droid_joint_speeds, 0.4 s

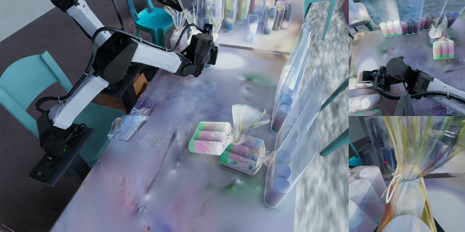R joints 51 150 113 20 -37 -8, 342 393 84, 0 97 -23, 100 -1 -5, 40. L joints 17 65 83 -65 20 20, 285 229 316, 71 -13 -69, -18 -98 0, 0. Camera 540 -419 606, -29 60 -75, 93 36 -8

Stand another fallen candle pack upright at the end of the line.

[0.04, 0.09, 0.07, 0.02, 0.01, 0.00, 1.00, 0.00, 0.00, 0.00, 0.00, 0.00, 0.00, 1.00]
